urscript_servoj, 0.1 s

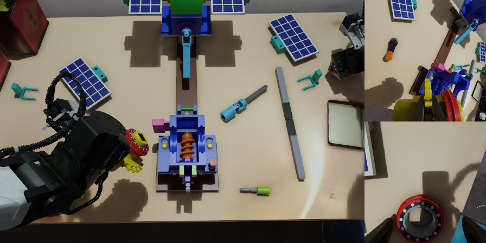R joints -18 165 125 -33 -12 -34, 554 -455 21, 34 10 -94, 31 -95 1, 90. L joints -45 79 32 -8 -19 -76, 261 129 217, 61 -14 -78, 44 -76 48, 10. Camera 12 -7 856, 41 0 -91, -1 -100 -1
servoj([-0.3103, 2.8760, 2.1799, -0.5706, -0.2047, -0.5989]) # right
rq_move(12) # right
servoj([-0.7822, 1.3854, 0.5519, -0.1318, -0.3382, -1.3240]) # left
rq_move(228) # left

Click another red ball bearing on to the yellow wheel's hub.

servoj([-0.3039, 2.8864, 2.1827, -0.5695, -0.2193, -0.6036]) # right
rq_move(11) # right
rq_move(255) # left
